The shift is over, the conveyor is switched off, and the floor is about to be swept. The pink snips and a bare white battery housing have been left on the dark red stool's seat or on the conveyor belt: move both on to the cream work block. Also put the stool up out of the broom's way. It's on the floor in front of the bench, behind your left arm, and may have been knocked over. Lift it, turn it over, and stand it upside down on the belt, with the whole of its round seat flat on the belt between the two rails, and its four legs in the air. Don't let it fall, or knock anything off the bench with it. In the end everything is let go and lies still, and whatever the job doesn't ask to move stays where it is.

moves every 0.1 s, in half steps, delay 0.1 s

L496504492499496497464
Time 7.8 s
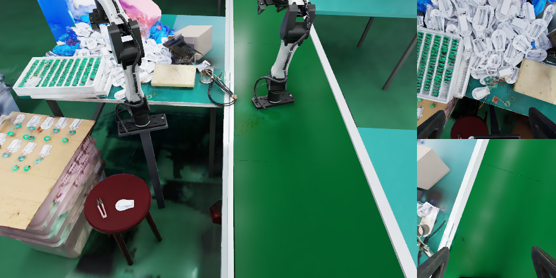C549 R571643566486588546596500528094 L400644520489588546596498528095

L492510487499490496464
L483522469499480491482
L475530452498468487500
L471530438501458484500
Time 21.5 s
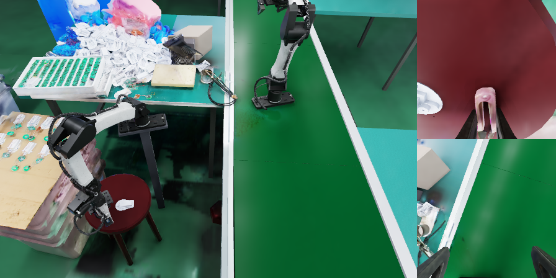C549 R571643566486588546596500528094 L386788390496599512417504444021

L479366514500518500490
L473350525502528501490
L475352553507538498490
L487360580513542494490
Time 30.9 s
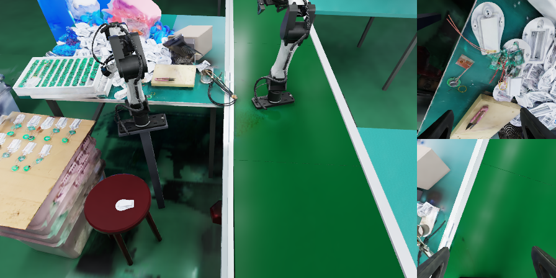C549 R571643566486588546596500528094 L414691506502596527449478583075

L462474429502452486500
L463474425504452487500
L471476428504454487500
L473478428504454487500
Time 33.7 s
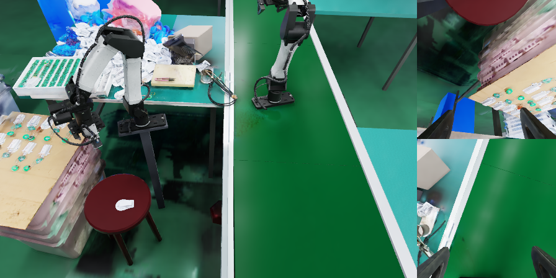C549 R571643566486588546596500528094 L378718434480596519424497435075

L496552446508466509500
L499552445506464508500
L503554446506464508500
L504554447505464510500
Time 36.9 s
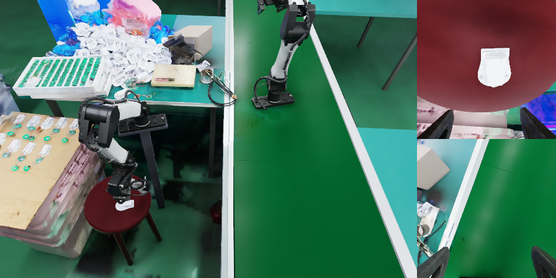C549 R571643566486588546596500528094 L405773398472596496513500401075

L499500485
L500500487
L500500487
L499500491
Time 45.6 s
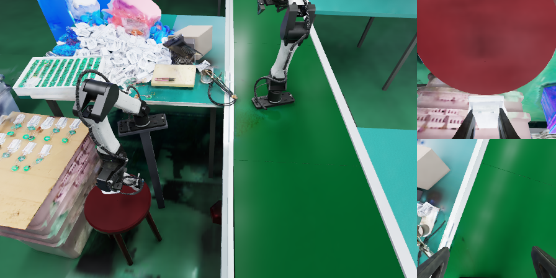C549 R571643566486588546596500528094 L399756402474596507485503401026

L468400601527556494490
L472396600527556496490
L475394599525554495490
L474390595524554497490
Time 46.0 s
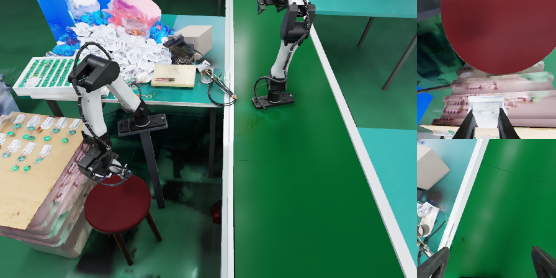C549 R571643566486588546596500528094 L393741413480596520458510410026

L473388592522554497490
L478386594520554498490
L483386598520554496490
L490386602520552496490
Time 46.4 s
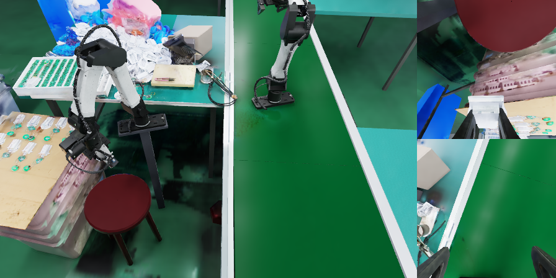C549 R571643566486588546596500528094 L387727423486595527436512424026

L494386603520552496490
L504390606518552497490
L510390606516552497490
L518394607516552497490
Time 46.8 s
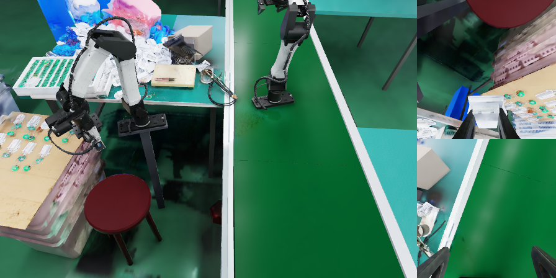C549 R571643566486588546596500528094 L383711436494595532417513445026

L521398605514552496490
L530404604514550494490
L536410604513550494490
L542420599512548495490
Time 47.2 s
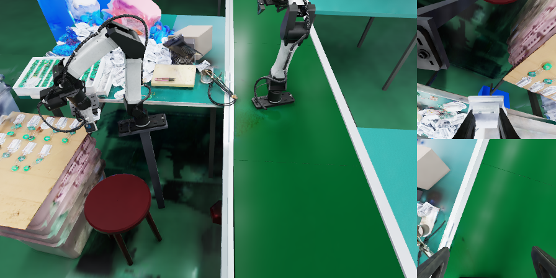C549 R571643566486588546596500528094 L384698451503594534405513471026

L543428594512546495490
L538442571510534495490
L538450571510532495490
L541454576508534494490
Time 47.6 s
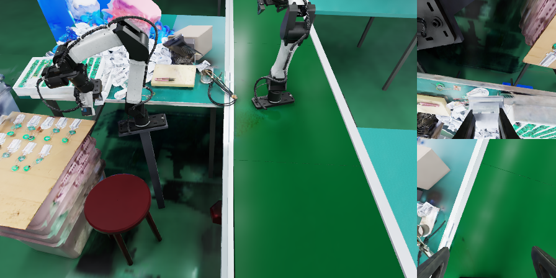C549 R571643566486588546596500528094 L388690464512593534401514497026

L536460564508528496490
L537462567508528496490
L541466570508528496490
L535470562508524496490
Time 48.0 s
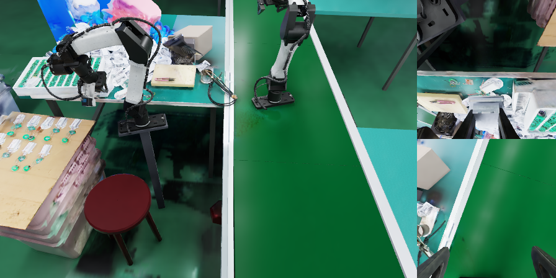C549 R571643566486588546596500528094 L392687474519593532402514517026

L538472565508526496490
L539476567508528496490
L535478560505524497490
L536482564507524498490
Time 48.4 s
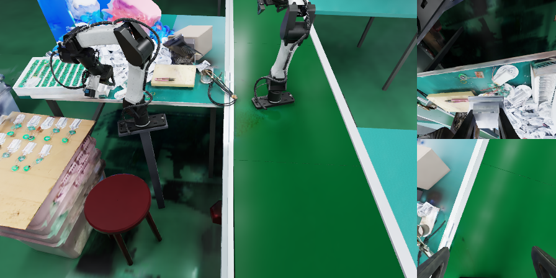C549 R571643566486588546596500528094 L398686484525592528408514537026

L533486567507526498490
L528486564508524501490
L528490570508524501490
L531496575506526500490
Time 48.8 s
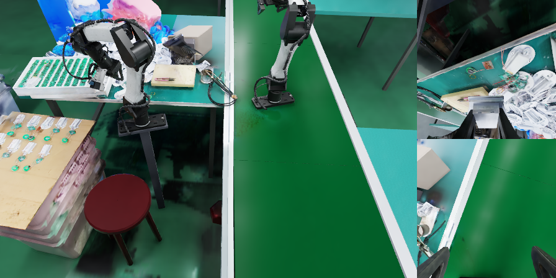C549 R571643566486588546596500528094 L405685492530592524416513553026

L528498570507524498490
L531500573507524498490
L532500576508524501490
L533500574508524501490
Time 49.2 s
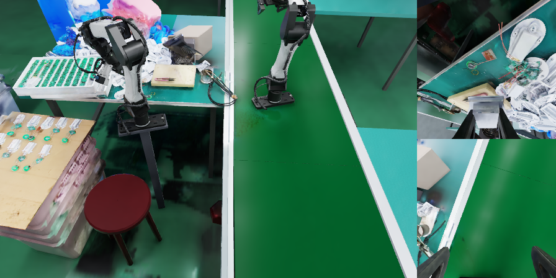C549 R571643566486588546596500528094 L411687501533592519427513567026

L538502577508526501490
L542504579508526501490
L541504576508524501490
L546506578510526503490
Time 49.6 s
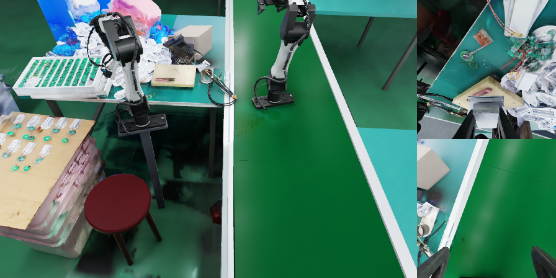C549 R571643566486588546596500528094 L418689510535593513440511579026

L546508580510526503490
L546508578510526503490
L548512579509526505490
L549514577508526507490
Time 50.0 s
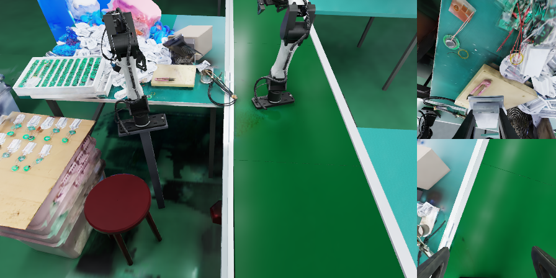C549 R571643566486588546596500528094 L427692520536593509455509589026

L543512570508524507490
L544516571508524507490
L546518572508524509490
L532512558508518509490
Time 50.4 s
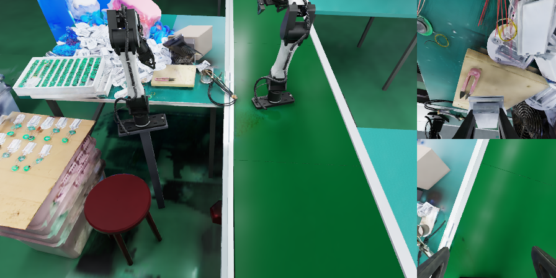C549 R571643566486588546596500528094 L436695529536593506469506595026

L533514555508516507490
L526516548506514506490
L519514544506510506490
L519520540505510504490
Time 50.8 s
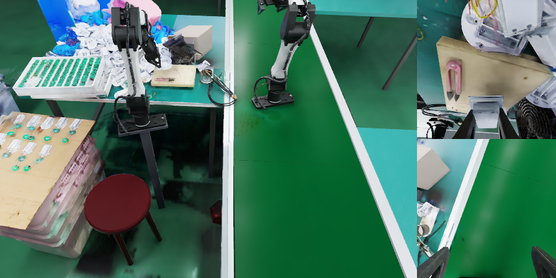C549 R571643566486588546596500528094 L442697535534594505478503597026

L514522534505506504490
L512522535505506504490
L510522533505504504490
L507518530506502502490
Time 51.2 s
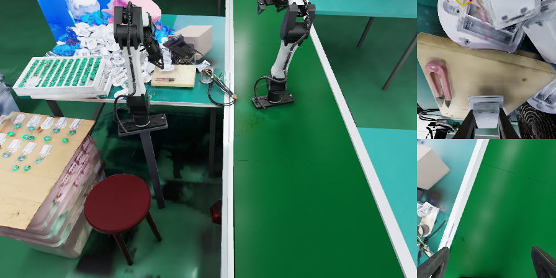C549 R571643566486588546596500528094 L444701538533594504481503598026

L503516528
L503518524
L502518520
L503520516
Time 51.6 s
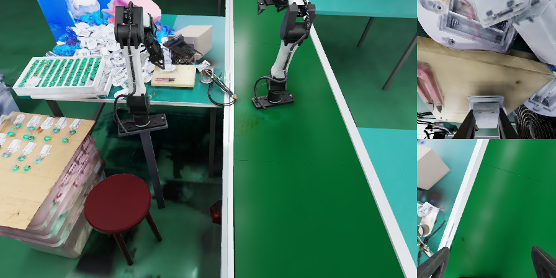C549 R571643566486588546596500528094 L445703541533594506482500598026

L504522514
L505518512
L504516508
L503514505
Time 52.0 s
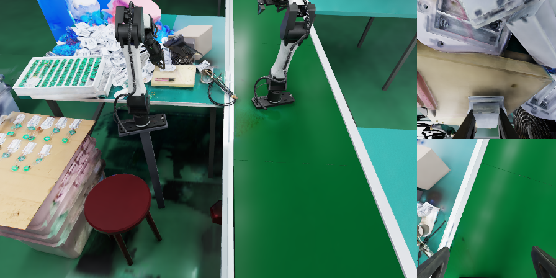C549 R571643566486588546596500528094 L445704542533594507482499598026

L503514505
L503514505
L503514503
L501510503
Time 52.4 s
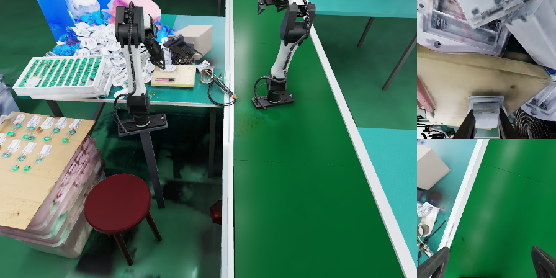C549 R571643566486588546596500528094 L445705542533594506482500598026

L501504503
L501504504
L499504502
L499502502
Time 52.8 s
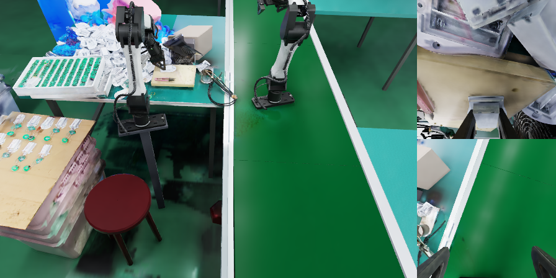C549 R571643566486588546596500528094 L445705542533594506482500598026

L499502502
L501502503
R487500494502496501500 L499502502499502502527
R473498485504494499500 L499502502499502502527
R450496471511488499500 L499502502500502500524
R433494460516484501500 L499494504
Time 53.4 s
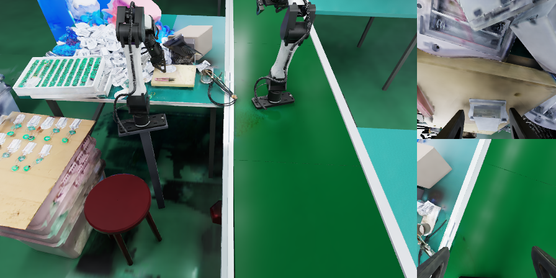C549 R568644565485588545595501531094 L445706542532595505482501598051

R441488462520486502500 L499494504
R442486465524488504500 L499492504
R441488468524488504500 L497488501
R434492464524484504500 L497486501
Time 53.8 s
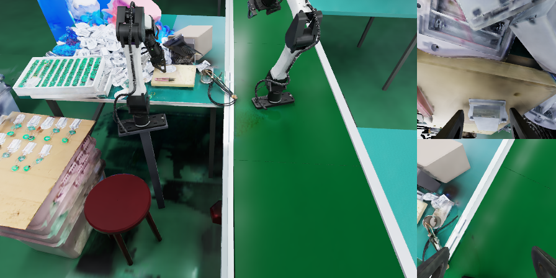C549 R555644556476584549589499545094 L445706542532595505482501598052

R458490480520492504500 L497486501
R458490480521494507500 L497478497
R452490478525492508500 L496470492
R438492465527484509500 L495462490
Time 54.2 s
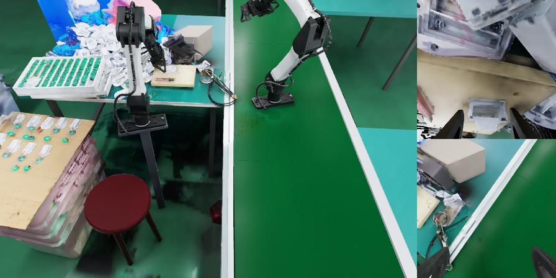C549 R545644549469580552583496555094 L445706542532595505482501598052

R436486463528484511500 L489452482501502498540
R438484465529486514500 L483444474501502498540
R440484470527488515500 L479440468503500499523
R440486470528488517500 L468436462
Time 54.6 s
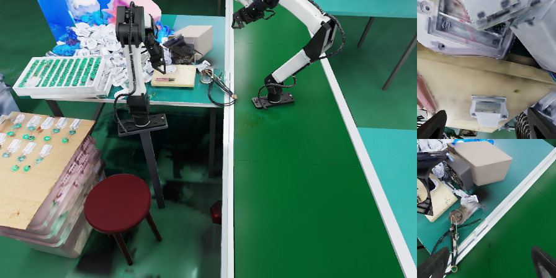C549 R534645539458573553572492569094 L444704541532595503481503598093

R439484468527490519500 L462438456505502497500
R440482466527490519500 L460446449
R440480464527490521500 L455456437502502494500
R442478465527490521500 L454462427500504494500
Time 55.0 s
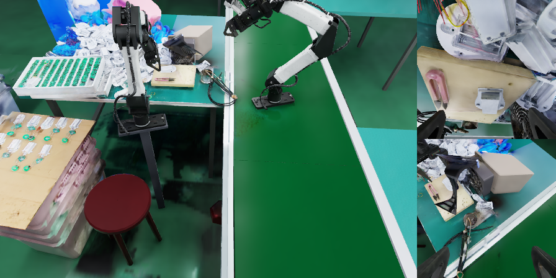C549 R523646529447566553562488578094 L437698538532595508479499598094

R443480461526490523500 L455464418499504491500
R444478459526492525500 L455462416501504492500
R443478454525492527500 L459462411501504490500
R444476453525492527500 L458462407502504488500
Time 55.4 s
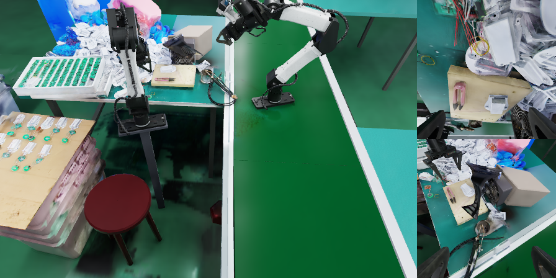C549 R515647520437559551552483584094 L428695531531595509477499597094

R460474473519498525500 L478466426502506488500
R461476471517500524500 L479468422502506488500
R458478461518498523500 L480470418502506488500
R451484444520492521500 L467468405504502487500
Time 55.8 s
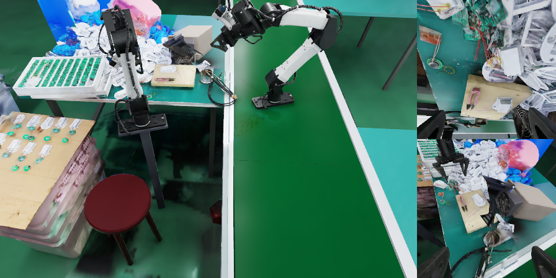C549 R507646510427548549544478587094 L419692522532594510475498597094

R460488460515496518500 L479470420504504489500
R462488461515498518500 L486472418506504489500
R463484452517496520500 L490474415506506489500
R456488433521492519500 L481472403506502487500
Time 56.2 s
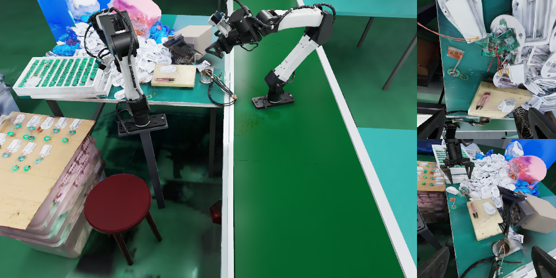C549 R502646501422541546539476589094 L411690514533594513473496596094

R467490454518496516500 L492472422506502489500
R468488454516498516500 L498476422507504490500
R470484448515498518500 L499480418507504490500
R466488430517494518500 L488478406509500490500
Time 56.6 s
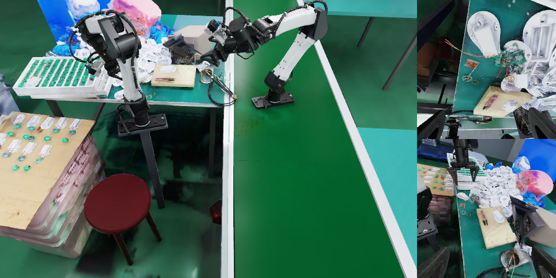C549 R496646489415533542532470590094 L402688503533593517469494595094

R475494448516498516500 L499480424507502490500
R476492450516500516500 L507482425509506492500
R477488446515500518500 L507484420509506492500
R475490429515496518500 L500486408511500493500
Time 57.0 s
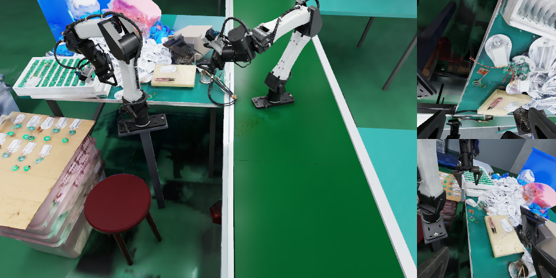C549 R492647479412527538528465589094 L396687494533592521465492593094

R479494447512498514500 L509486425508502494500
R483494448512498514500 L515490427508504494500
R483492442512498516500 L514492423508504494500
R482496425514496515500 L508494408510500495500
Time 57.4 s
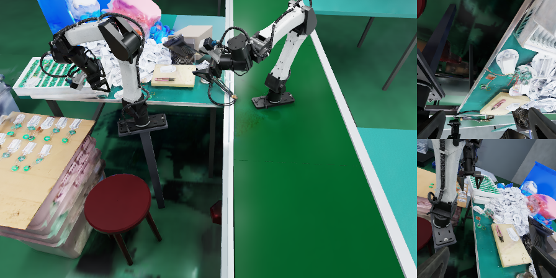C549 R488647468408521534524460589094 L391687483532591526460488591094

R485498443511498512500 L516496430508504494500
R486494445510500514500 L523502434508506494500
R488486439510500516500 L522506431511504493500
R485486422512498516500 L518510418511498491500
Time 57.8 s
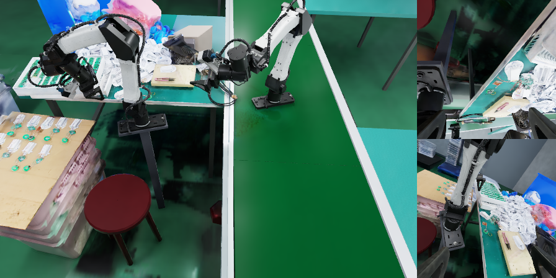C549 R486649455406515530520454586094 L386687469527591531455483588094

R488484439508498513500 L522508438509502490500
R488474439505500516500 L527510442511506491500
R487468435502500520500 L526512439514504496500
R487472416504496520500 L524516426516498497500
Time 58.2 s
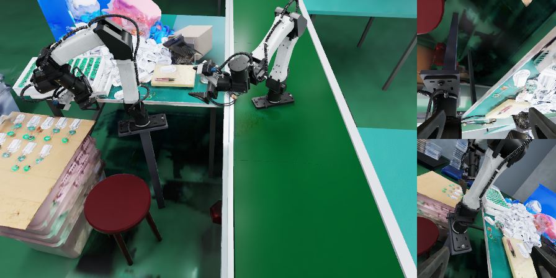C549 R484651444404509526518448584094 L384690457525590535451481585094

R491480436503498516500 L523512447512502495500
R492478439504498514500 L522516450513504500500
R492474434501498515500 L520518445513502504500
R491478415503496516500 L516524430515496507500
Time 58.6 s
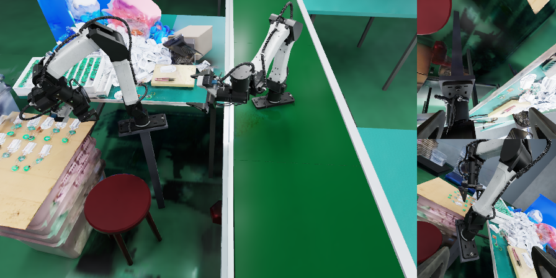C549 R482652432402504522516445582094 L385694446524588541447477581094

R494488433504498514500 L515518446511500506500
R495492436506498514500 L515520448510502507500
R496488434504498514500 L514522444511502510500
R497486417503496516500 L514526429511496510500
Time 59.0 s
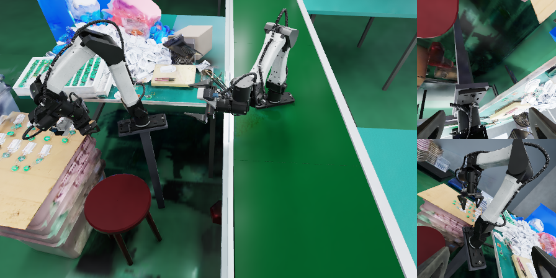C549 R481653422402499518515441579094 L386699437522587545443474578094

R501488433502496513500 L509518444510498509500
R502494434504496514500 L511518447508500513500
R501496431506496514500 L513520445508500513500
R500498414507494517500 L519528433510494514500
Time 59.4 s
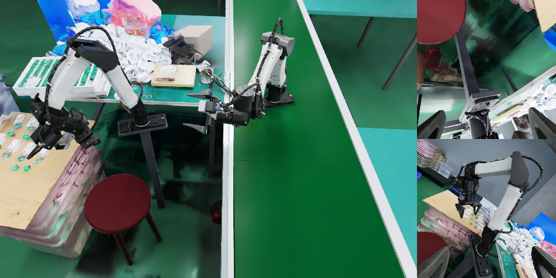C549 R481654410401493513515438577094 L387704426517585549440469574094

R503500432506496514500 L516522449509496511500
R505502432508496515500 L516522450508498513500
R506500428507494517500 L518524449508498515500
R507502414508492520500 L522532438510496516500
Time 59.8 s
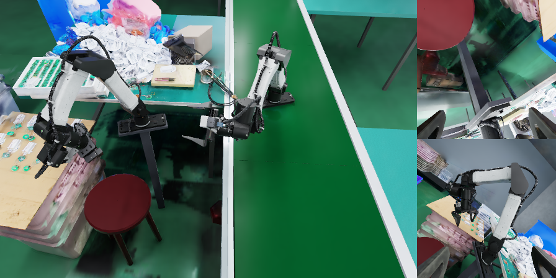C549 R480655397402486510517435574094 L390711415510584553438464569094

R511506428508492515500 L520524452508496513500
R512508437510492516500 L518524456508496513500
R513504441509492518500 L521524454508496515500
R510504436508490520500 L524534445509492518500
